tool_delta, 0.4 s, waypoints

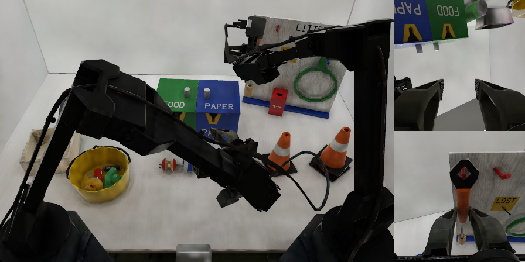R 176 474 839, 28 27 92, 96 0 -29, 20. L 15 494 492, -48 16 86, -87 -15 -47, 43. Camera 697, 0 70 72, 100 0 0

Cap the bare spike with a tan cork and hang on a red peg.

R497500507500500499480 L500500500500500500501
